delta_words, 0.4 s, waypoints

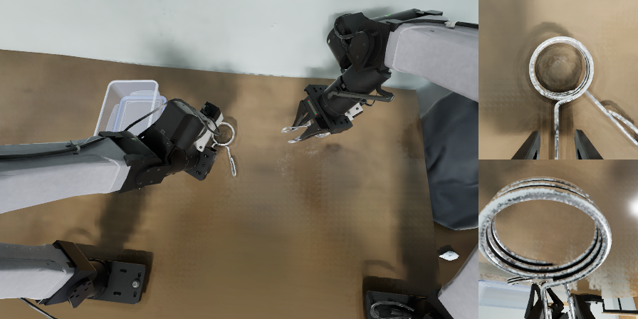R 110 489 273, -49 86 -13, 38 8 -92, 26. L -105 541 248, 26 86 44, 85 2 -53, 34. Camera 565, -5 92 39, 100 5 0

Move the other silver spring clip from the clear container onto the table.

R right 0 close 26 L right 3 up 43 away 3 tipnear 2 ccw 3 tipleft 1 open 35
